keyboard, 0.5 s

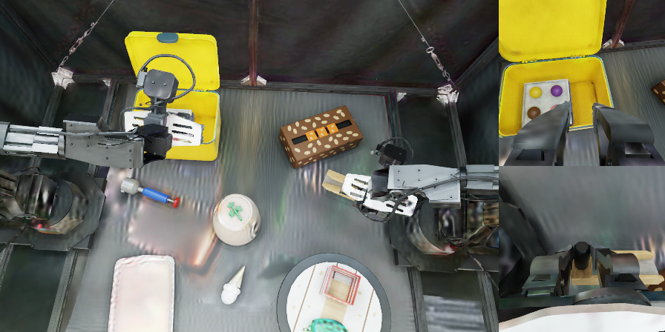R 281 784 209, 8 99 7, -90 4 43, 20. L -152 638 370, 14 69 71, 98 -1 -19, 22. Camera 871, 0 93 37, 100 0 0

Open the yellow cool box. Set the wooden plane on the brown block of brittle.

R> d9 r10 w10 k10 q1 j3 x15 L> d10 f13 s51 k3 e2 j1 z14
